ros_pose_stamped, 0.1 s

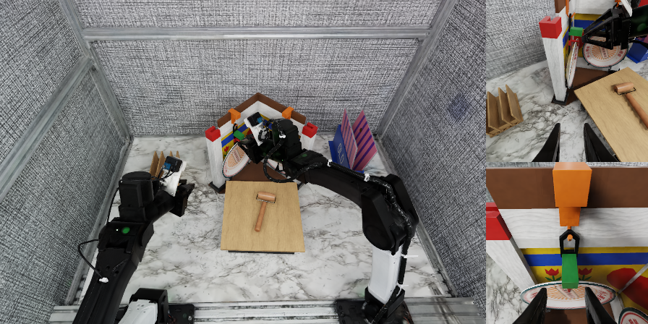R 475 49 245, 66 68 -32, 72 -70 -1, 40. L 284 216 266, 79 -45 -43, -49 -87 0, 24. Camera -151 66 873, 65 -1 -76, -2 -100 0
right_pose: {position: {x: 0.4749, y: 0.0492, z: 0.2455}, orientation: {x: -0.748, y: -0.315, z: -0.537, w: 0.231}}
right_gripper: {position: 0.0396}
left_pose: {position: {x: 0.2841, y: 0.2164, z: 0.2659}, orientation: {x: 0.816, y: -0.216, z: 0.518, w: 0.136}}
left_gripper: {position: 0.0241}

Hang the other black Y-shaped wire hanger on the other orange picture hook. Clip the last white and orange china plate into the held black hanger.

right_pose: {position: {x: 0.4483, y: 0.0157, z: 0.2346}, orientation: {x: -0.769, y: -0.314, z: -0.513, w: 0.218}}
right_gripper: {position: 0.0404}
left_pose: {position: {x: 0.2839, y: 0.2162, z: 0.2658}, orientation: {x: 0.816, y: -0.217, z: 0.518, w: 0.137}}
left_gripper: {position: 0.0237}
